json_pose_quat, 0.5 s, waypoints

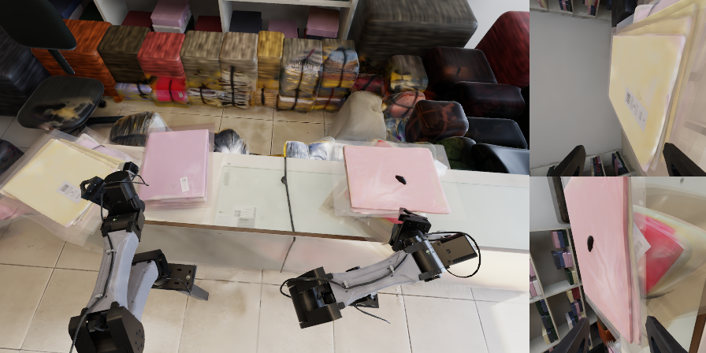R 182 -413 202, 80 -9 -59, -59 6 -81, 53. L 199 480 203, 38 87 -31, 0 -33 -94, 72. Camera -111 -38 937, 48 3 -88, 8 -100 1
{"right": {"position": [0.182, -0.413, 0.202], "rotation": [0.300, -0.595, 0.664, -0.339], "gripper": 0.053}, "left": {"position": [0.199, 0.480, 0.203], "rotation": [0.566, -0.801, 0.111, -0.160], "gripper": 0.072}}

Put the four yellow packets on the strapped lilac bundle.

{"right": {"position": [0.182, -0.413, 0.203], "rotation": [0.300, -0.594, 0.665, -0.339], "gripper": 0.054}, "left": {"position": [0.180, 0.477, 0.177], "rotation": [0.542, -0.824, 0.144, -0.080]}}
